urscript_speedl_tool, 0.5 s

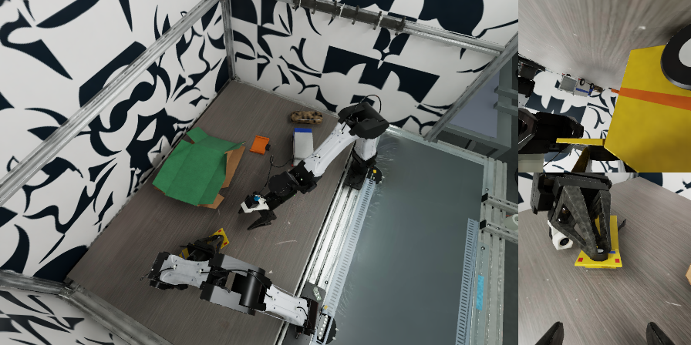R -42 838 302, -79 44 -43, -48 -1 88, 64. L -133 859 239, 47 47 75, -88 32 35, 23. Camera 944, 0 87 50, 100 0 0

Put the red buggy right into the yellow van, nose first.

speedl(in_tool([0.000, -0.001, 0.000, 0.00, 0.00, -0.01]), a=5) # right
rq_move(76) # right
speedl(in_tool([0.005, -0.008, 0.020, -0.26, 0.40, 0.23]), a=5) # left
rq_move(230) # left
